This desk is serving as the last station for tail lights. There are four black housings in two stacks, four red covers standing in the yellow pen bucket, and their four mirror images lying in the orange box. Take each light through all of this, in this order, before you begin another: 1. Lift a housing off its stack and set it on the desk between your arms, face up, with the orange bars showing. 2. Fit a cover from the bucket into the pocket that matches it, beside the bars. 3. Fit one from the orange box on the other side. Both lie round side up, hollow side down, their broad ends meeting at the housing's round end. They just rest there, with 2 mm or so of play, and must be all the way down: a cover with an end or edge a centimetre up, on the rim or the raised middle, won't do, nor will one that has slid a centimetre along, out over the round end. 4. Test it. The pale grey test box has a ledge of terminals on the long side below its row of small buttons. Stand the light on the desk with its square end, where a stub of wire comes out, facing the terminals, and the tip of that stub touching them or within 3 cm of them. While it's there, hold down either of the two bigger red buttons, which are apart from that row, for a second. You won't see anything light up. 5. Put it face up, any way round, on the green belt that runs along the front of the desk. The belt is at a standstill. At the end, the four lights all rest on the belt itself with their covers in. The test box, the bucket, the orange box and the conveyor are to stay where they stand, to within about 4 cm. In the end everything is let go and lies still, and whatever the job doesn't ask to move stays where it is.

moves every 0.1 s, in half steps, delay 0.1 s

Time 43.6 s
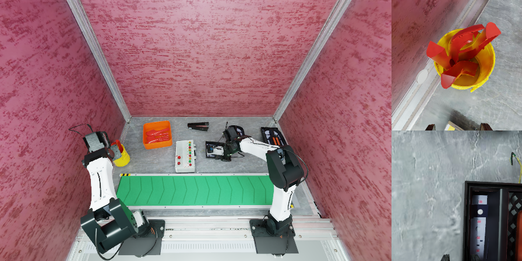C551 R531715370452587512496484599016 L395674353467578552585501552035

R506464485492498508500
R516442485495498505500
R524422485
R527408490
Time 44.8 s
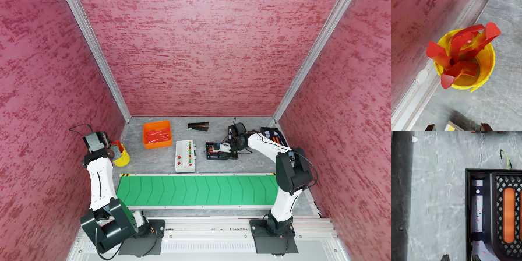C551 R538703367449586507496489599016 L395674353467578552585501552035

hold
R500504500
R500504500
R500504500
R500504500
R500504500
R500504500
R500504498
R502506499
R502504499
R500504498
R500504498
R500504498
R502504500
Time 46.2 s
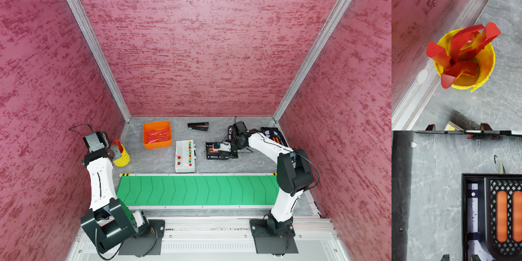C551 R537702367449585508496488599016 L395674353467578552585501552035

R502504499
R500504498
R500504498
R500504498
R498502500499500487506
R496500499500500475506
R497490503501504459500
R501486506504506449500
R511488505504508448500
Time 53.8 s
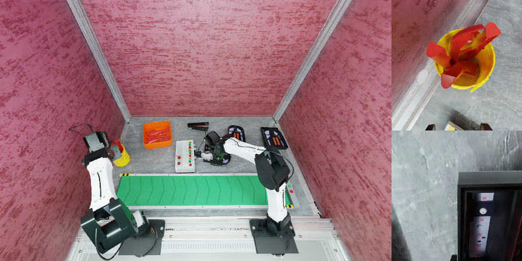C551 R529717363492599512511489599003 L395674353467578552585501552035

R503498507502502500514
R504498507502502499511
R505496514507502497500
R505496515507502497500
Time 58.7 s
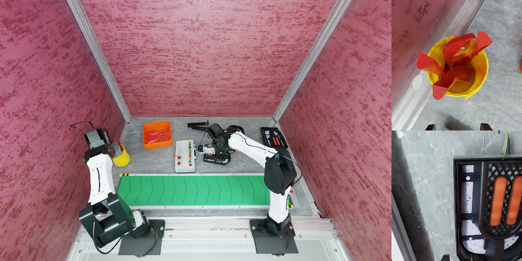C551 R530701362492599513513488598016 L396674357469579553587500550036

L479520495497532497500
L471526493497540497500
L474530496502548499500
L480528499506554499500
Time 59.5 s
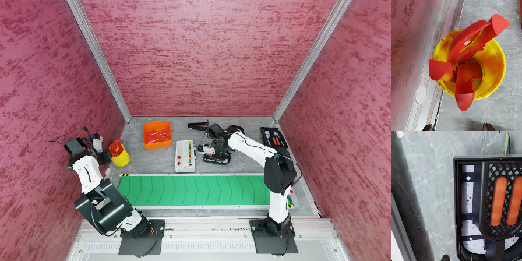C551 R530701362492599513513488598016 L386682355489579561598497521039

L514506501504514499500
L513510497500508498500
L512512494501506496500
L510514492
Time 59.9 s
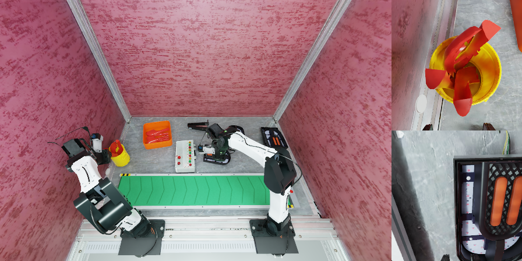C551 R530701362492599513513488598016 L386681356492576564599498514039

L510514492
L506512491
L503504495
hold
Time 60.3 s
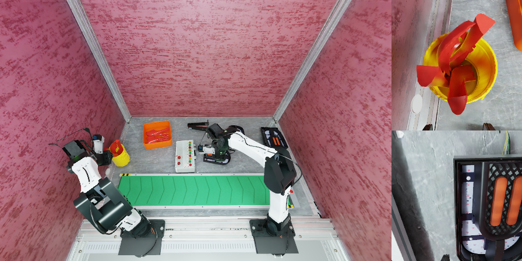C551 R530701362492599513513488598016 L387683355495577564599497512039

hold
hold
L499514512
L498528526500502502500
L498540536
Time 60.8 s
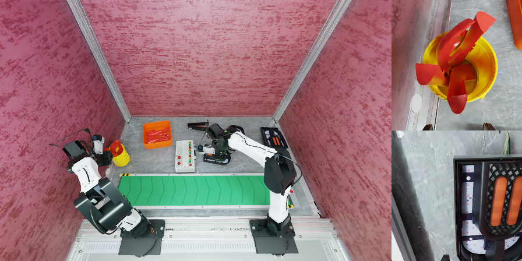C551 R530701362492599513513488598016 L387684356495576565599497512039

L494546542
L493544537
L490534533
L489522522500494502488
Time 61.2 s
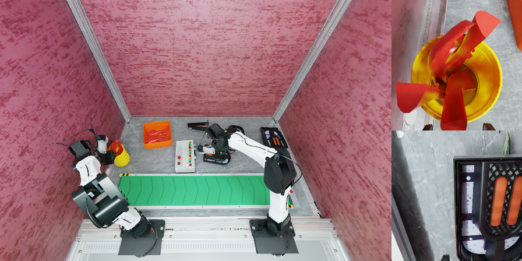C551 R530701362492599513513488598016 L388689360497576564599496509039

L491514514500494502488
L494510509498494501493
L494510507
L497512505
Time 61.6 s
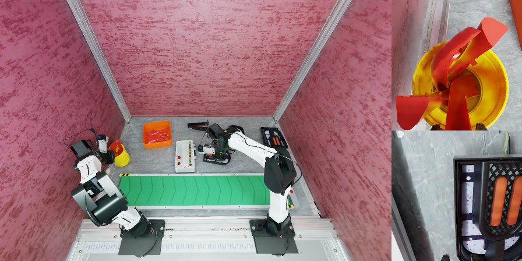C551 R530701362492599513513488598016 L387690362495576565599497510028

L497512505
L497510503
L498506501
L498502501500500500472
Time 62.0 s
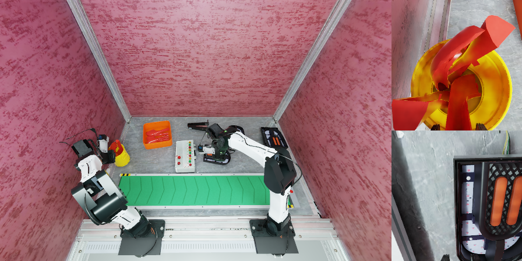C551 R530701362492599513513488598016 L387692362494577564599497512028

L500500502500500500472
L500498502500500500483
L500498500500500500483
L500498500500502500483
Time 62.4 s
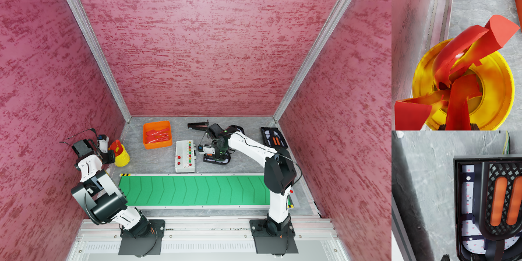C551 R530701362492599513513488598016 L386692362494577564599497512018

L499482496
L498464491500500500490
L500438484
L501412480
L502386474
L504368466
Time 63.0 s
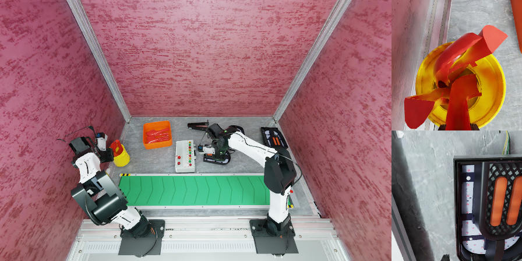C551 R530701362492599513513488598016 L386686362495578563599496513018

L507364461
L514370456
L519378453499504496490
L525384453499506496490
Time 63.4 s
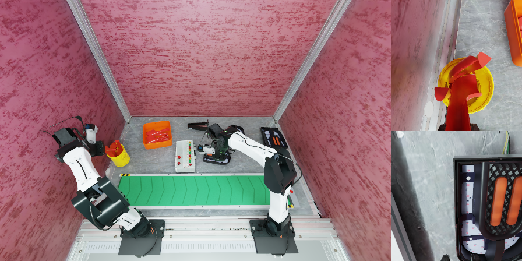C551 R530701362492599513513488598016 L384663358491576564599499514018

L526400457497506493490
L528420461497506493490
L523460471496506491490
L520490478494506490490
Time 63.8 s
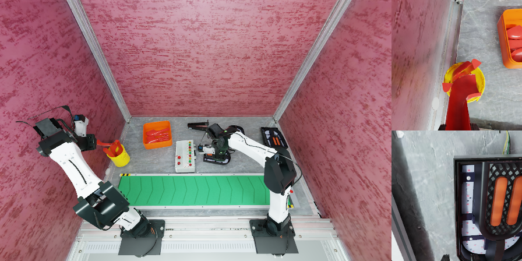C551 R530701362492599513513488598016 L385648355490575566599501514018

L516504485496506491490
L512498491499504496490
L508490494
L508488494
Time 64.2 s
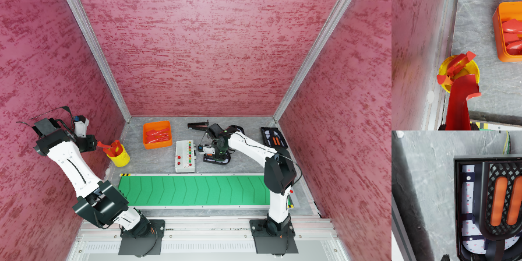C551 R530701362492599513513488598016 L386649353494578563599497513018

L506486493
L505486495
L505486497
L504490499
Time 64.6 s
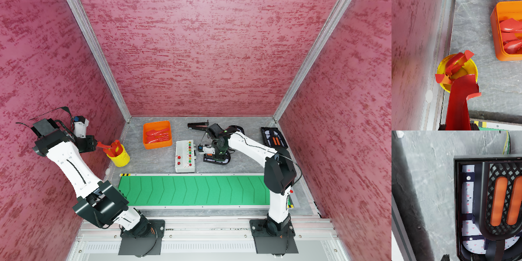C551 R530701362492599513513488598016 L387649353495577563599496512018

L502492499
L502494499
hold
hold
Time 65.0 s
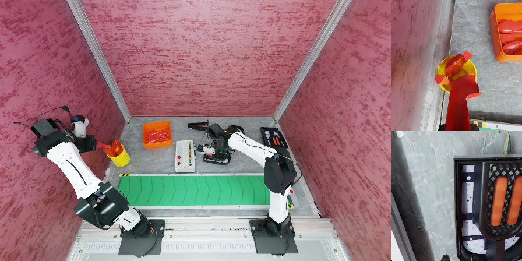C551 R530701362492599513513488598016 L387648352495577564599497512018

hold
hold
R483494502506498512516 L523502518501496486490
R465488502509498523516 L543500535502492472490
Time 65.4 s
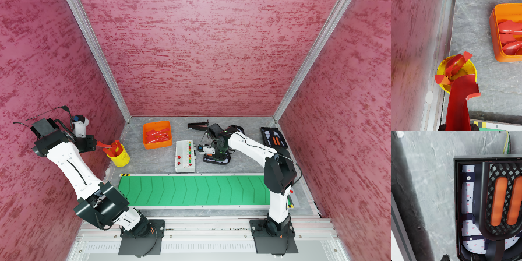C551 R530701362492599513513488598020 L387648352495576564599497512018

R441474505518498539509 L578508553498484448490
R421446514526498555500 L602518565494480431490
R400412514535494572500 L615540564480474417490
R385388516540492583500 L616560558470470409490
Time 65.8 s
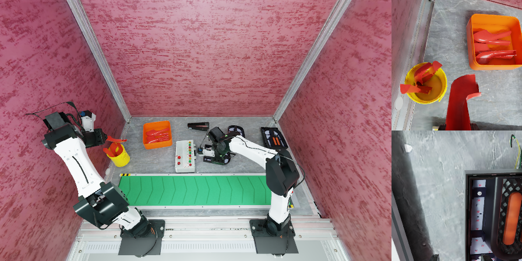C551 R526704361481597515513487598032 L399647360508576565596477515018

R389380509540488583500 L619570546457466410490
R394376504539486581500 L620572538451466412490
R409382501535486572500 L627580528442466415490
R422386498530488565500 L629588520435468417490
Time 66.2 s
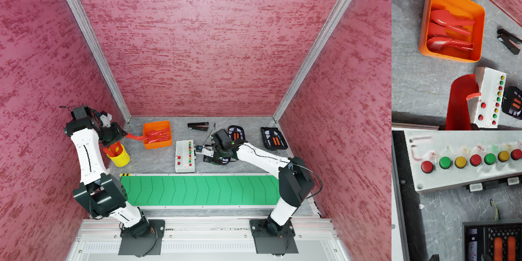C551 R514695359450583526514478597032 L418654368532577555578446530018

R444404503524492549500 L633594511427470424490
R459420507518494535500 L634592507424470429490
R471434508515496524500 L636586497423472435490
R478444505512498517500 L635582493424472439490
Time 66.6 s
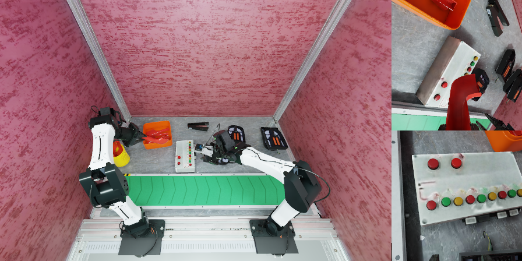C551 R508688359436571529515474595032 L439665371555575537552435555018

R483448504511498515500 L634576488424474445490
R485450503511500515500 L635574484424476449490
R487454503509500512500 L633566478425480454490
R489466502506500510500 L630562473426482458490
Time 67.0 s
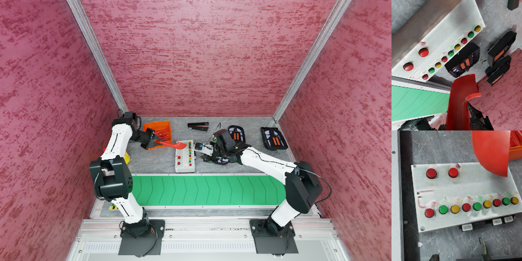C551 R507684359433567531516472595032 L460675370571568518532446578018

R494486501 L609550474436484465490
L590542474443486470490
L553530484459488480490
L527526490470490489490
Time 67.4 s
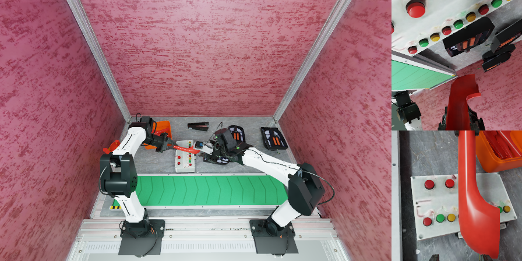C551 R506681359430564532517471594032 L477680367581559506521461590018

L512524493477492495490
L507526489478496497490
L505528487480498497490
L505528487480498497490
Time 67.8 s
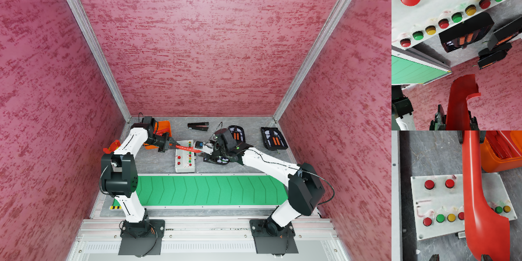C551 R506681359430564532517471594032 L479680367582557507517464592018

L503526486482498498490
L503518488486500499490
L502506492494500501490
L503500497
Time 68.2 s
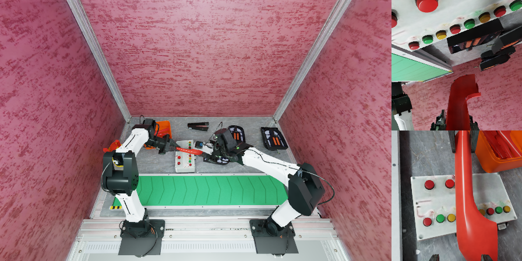C551 R506681359430564532517471594032 L479683366583556503516471594018

hold
R502504500
R502506500
R502506500
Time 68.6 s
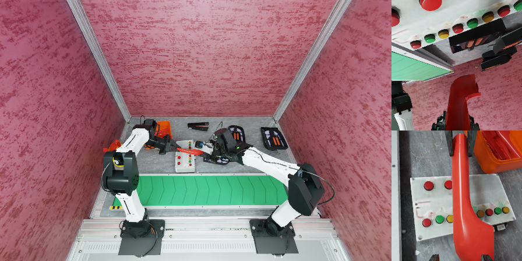C551 R506681359430564532517471594032 L480683366583556503516472595018

R502506500
R502506500
R502504500
R502506500
R502504500
R502504500
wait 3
R478500505
R455500510500498502500
R435498514
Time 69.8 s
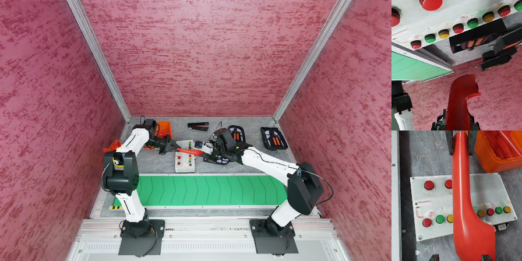C551 R504681360430564532516471594032 L480683366583556503516472595018

R434496511
R442492511501502504500
R465492510
R474500513501506502500
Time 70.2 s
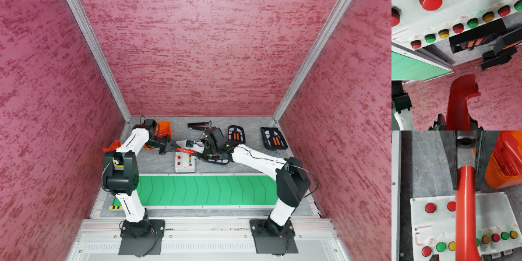C551 R493682361429564529513472595032 L480683366583556503516472595018

R476504515501506502500
R472504516503504503500
R472500514503504505500
R478496513503504505500
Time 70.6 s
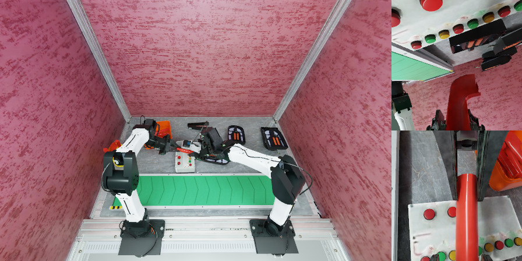C551 R491685362430565528513473595032 L479684366582556503516472595018

R480494514505504505500
R480496514505504505500
R478498513505504503500
R478500513505504503500
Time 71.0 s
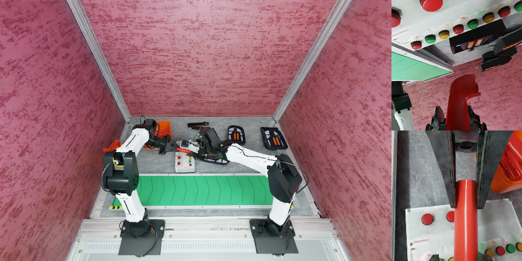C551 R489685363429565528514473595032 L479684366582557503516472595018

R483496510505504503495
R488492509505504505495
R490488508505504505500
R490490506503502505500
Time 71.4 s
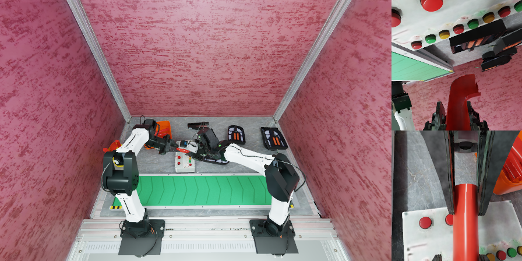C551 R488686364429565529514473595028 L479683366582557503516472595018

R492490506
R492490506
R493492504
R493494504
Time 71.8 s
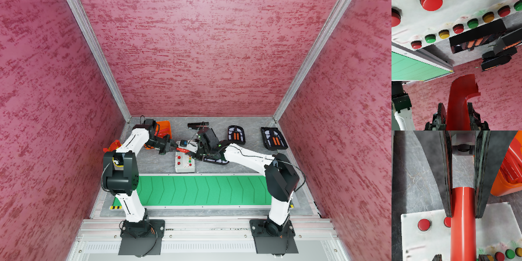C551 R487686364429564530515472595028 L479683366582557503516472595018

R497498503502502500481
R500500502502502500481
R502500500500502500490
R502500500500502500490
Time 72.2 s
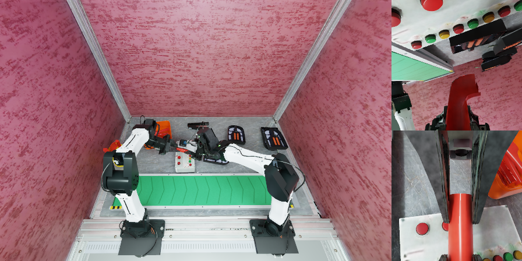C551 R486685364429563530515472595019 L479683366582557503516472595018

R502500500500500500490
hold
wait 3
L500500500500500500516
L500500500500500500516
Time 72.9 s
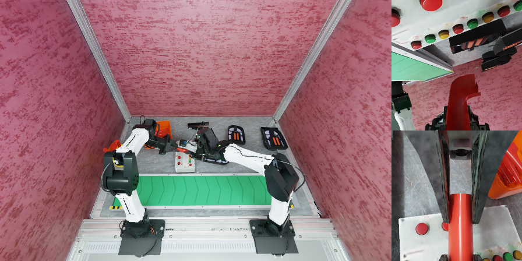C551 R486685364429563531515471595019 L479683366582557503516472595019

L500500500500500500514
hold
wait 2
L480486499
L459474499
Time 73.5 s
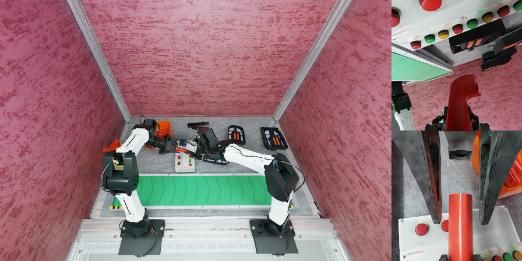C551 R486685364428563531516471595019 L479683366582557503516472594032

L446466496
L436470491
R523514505495500495490 L465486457492506506500
R544526512492500492490 L494502429493510513500
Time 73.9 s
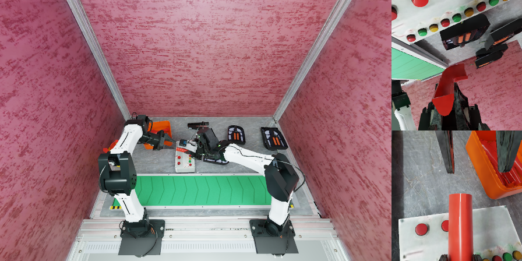C551 R486685364428563531516471595019 L472675368582557507515467593032

R577546514483496486490 L511514390498514526500
R604562514475494482490 L518514362506518536500
R621566502467492482490 L509526354516520545500
R623566485462488485490 L498542360521518550500
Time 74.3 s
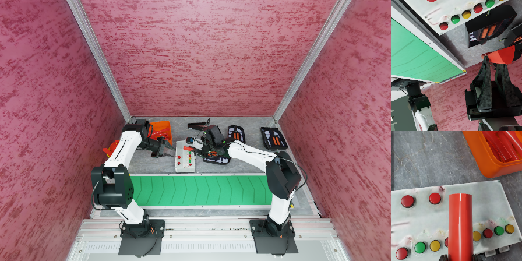C551 R501691371433569528517478596019 L475673348574567504529464589032

R618560470461486491490 L483570369524516555500
R612550458460486497490 L474586381529516560500
R585546454465486500490 L463600403541516563500
R560540452473486502490 L458606426549516563500
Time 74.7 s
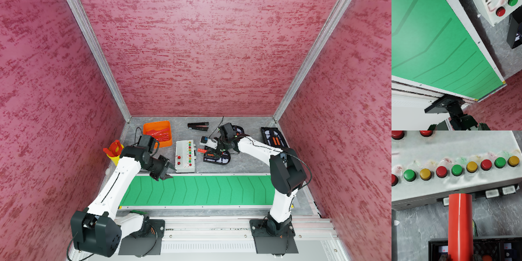C551 R518699372437575517516491598019 L475679326559581507547459578032

R532536458483488504490 L459600466560516559500
R517536461487488503490 L466590498565518556500
R507524471491490504490 L486566534573518550500
R501510480493492504490 L506544555576518544500
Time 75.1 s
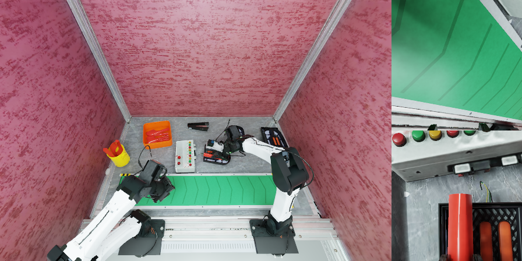C551 R525705367437577509513499599019 L473693313539588527573453549032

R497504485495494505490 L535514572582520536500
R499506485493496504490 L558490579585520530500
R499506485493496503490 L584470579588520527500
R499506485493496503490 L604460576588520527500
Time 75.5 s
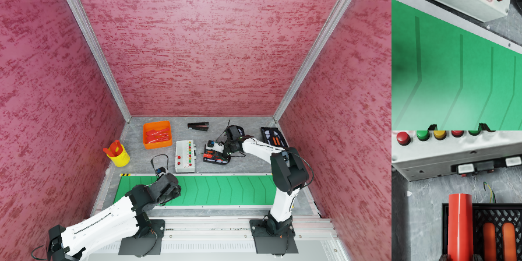C551 R525705367436576509512498599019 L481694317535581548586452519032

R501506488493496503490 L616456564586516526500
R503508488494498501490 L624448558587512522500
R502508490 L635442546588506520500
R502508492 L639442539588502519500
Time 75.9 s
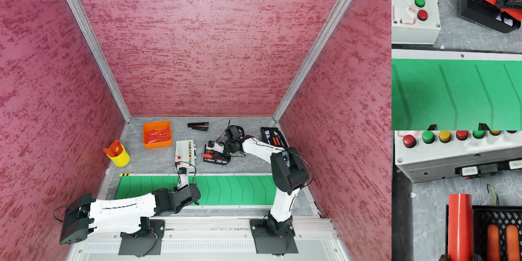C551 R524705366434575507511499599019 L501694321533566568593466487032

R501506494 L627458530588494520500
L610476524587486522500
L576492520575480522500
L547496517565476519500
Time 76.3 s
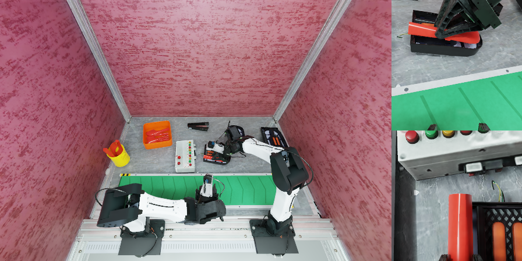C551 R525706366435576506510501599019 L525695322529539588596491472032

L516482518545478509500
L500478516531482501500
L491478514519486498500
L489488510514488501500
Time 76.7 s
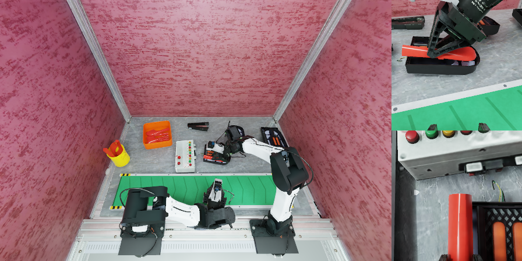C551 R525706366435576506510501599019 L529693323524525594597497476032

L490496508512490503500
L490500508509492504500
L492504506507494504500
L493506504503496505500
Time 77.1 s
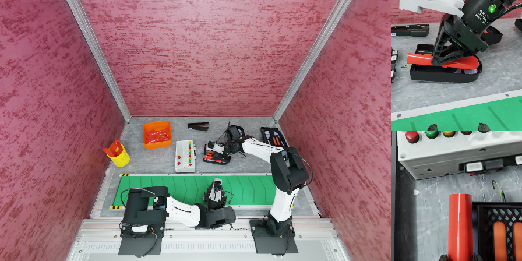C551 R525706366435576506510501599019 L528692324521522595598498479032

L493506503
L496506501
L496506499
L498506500
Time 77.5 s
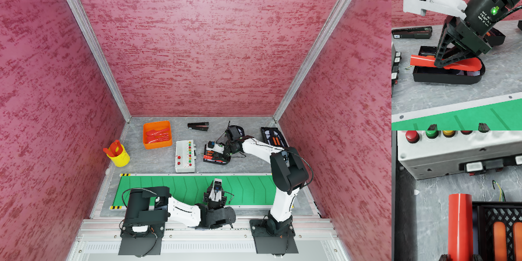C551 R525706366435576506510501599019 L528692324520521596598499480032

L498506500
L498504500
hold
hold
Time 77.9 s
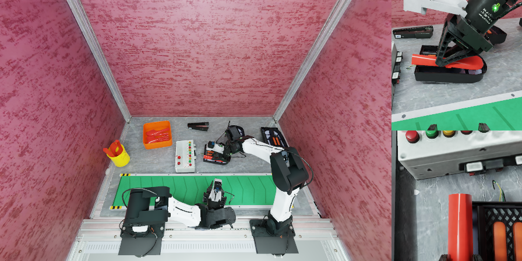C551 R525706366435576506510501599019 L527692324519521596598501480032

hold
hold
R503502505500500502490
R507504506497500503490
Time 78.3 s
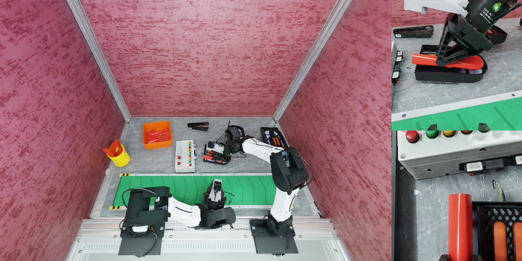C551 R525706366435576506511501599019 L527693324519521596598500480032

R507506506497500505490
R507508506496500507490
R503506503497498505490
R500504500499496506490
R496500501
